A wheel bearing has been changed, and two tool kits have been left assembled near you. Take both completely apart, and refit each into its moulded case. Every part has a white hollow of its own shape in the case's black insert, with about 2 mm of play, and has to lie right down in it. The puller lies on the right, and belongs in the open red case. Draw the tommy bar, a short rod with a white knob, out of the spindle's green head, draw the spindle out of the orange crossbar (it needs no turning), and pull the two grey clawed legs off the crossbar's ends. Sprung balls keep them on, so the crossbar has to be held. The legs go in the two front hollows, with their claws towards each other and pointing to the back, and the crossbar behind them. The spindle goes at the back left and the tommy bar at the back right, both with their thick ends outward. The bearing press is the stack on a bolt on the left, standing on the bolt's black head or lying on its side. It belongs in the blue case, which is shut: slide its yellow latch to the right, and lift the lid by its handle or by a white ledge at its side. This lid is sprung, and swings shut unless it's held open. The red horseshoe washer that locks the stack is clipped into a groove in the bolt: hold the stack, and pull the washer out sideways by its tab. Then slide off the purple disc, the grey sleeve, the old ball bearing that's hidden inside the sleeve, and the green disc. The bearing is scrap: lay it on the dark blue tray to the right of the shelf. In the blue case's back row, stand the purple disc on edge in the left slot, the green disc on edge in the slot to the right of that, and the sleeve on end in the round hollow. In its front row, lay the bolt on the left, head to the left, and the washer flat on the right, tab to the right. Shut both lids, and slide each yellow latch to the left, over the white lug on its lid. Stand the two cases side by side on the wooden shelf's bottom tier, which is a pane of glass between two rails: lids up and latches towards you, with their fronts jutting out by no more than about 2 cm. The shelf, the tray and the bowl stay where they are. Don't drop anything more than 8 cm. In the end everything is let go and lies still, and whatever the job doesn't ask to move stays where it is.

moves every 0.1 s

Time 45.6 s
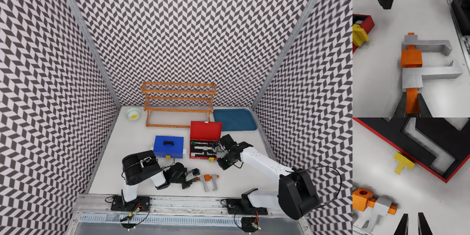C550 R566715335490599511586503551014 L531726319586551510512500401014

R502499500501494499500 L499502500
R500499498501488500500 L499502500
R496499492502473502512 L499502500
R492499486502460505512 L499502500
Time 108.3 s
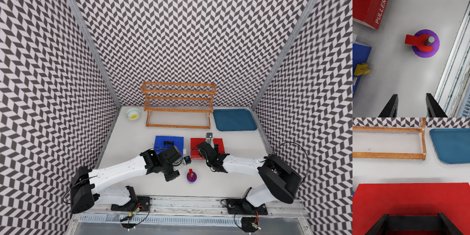C550 R548705367509555583600494494064 L500698319539591513532500405038

R496482510508504506490
R498488508506503505490
R498492505505502504490
R498495504503501503490
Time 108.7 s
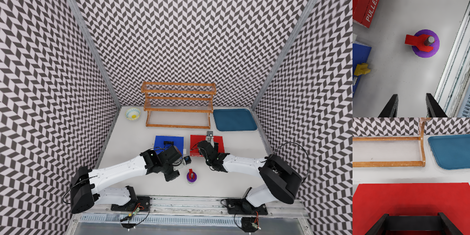C550 R547702368509551586600497491064 L500698319539591513532500405038

R498497502502501503490
hold
hold
hold
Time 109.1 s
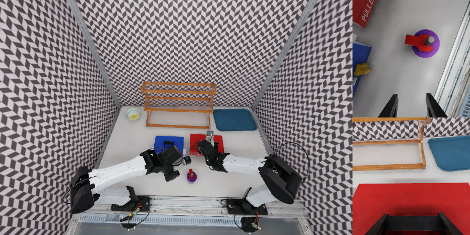C550 R547701369509549586600499491064 L500698319539591513532500405038

hold
hold
R499495502
R498487504
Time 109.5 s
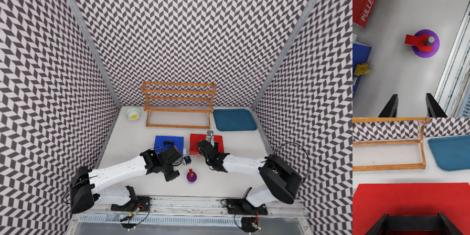C550 R547701369509549587600499490064 L500698319539591513532500405038

R494472509498499499490
R493460514498499498490
R489452521498498499490
R486452524497497499490
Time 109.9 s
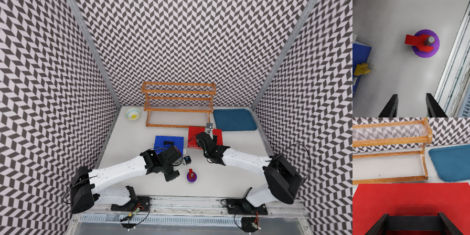C550 R544687376510547588599502488064 L500698319539591513532500405038

R483464529496495498490
R478480532494493497490
R476511531492492495490
R475535527490491494490
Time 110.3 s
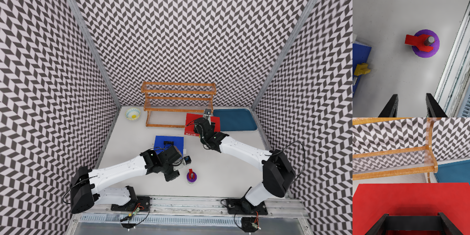C550 R540675388510544589599504487064 L500698319539591513532500405038

R479544517490491495490
R482538511492491497490
R485518507496492500490
R488503505499494502490
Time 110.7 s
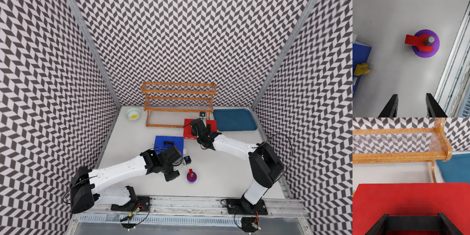C550 R538687391510552585599497490064 L500698319539591513532500405038

R489498504500495503490
R490499503500495502490
R491500503499495502490
R491500503499495502490
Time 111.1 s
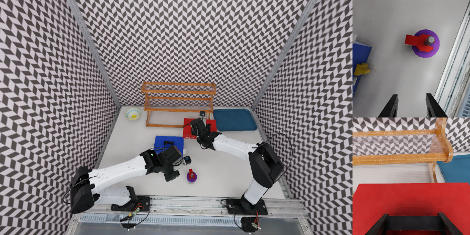C550 R537687391509551586600498491064 L500698319539591513532500405038

R491500502499495502490
R493500502500496501490
R494500502
R496500502
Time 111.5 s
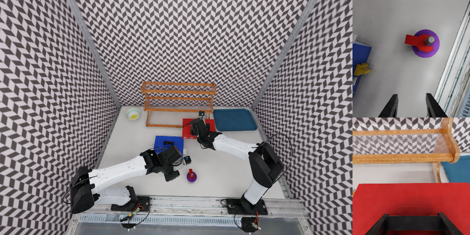C550 R536687391506551586600499494064 L500698319539591513532500405038

hold
hold
hold
hold
R498500507
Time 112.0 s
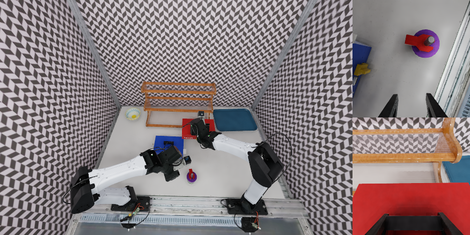C550 R535687392505552585600499495064 L500698319539591513532500405038

R496503514
R492505524
R491508530500501501490
R489509532
